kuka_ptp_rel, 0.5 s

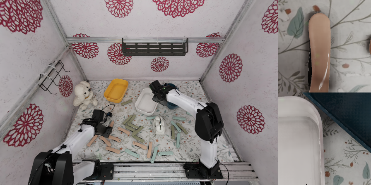R joints 33 118 98 -49 21 57, 434 -101 116, 49 -13 -86, -45 -89 -11, 41. L joints -4 72 34 -35 5 17, 230 276 35, 27 -11 -96, -36 -93 0, 47. Camera -58 64 792, 64 -1 -77, -1 -100 1

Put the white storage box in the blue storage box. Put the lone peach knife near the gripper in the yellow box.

R: PTP_REL {A1 -0.32, A2 4.69, A3 -5.34, A4 6.98, A5 -0.44, A6 0.58}
R: GRIP(40.0)
L: PTP_REL {A1 0.11, A2 1.39, A3 -0.95, A4 1.02, A5 -0.03, A6 0.37}
L: GRIP(45.9)
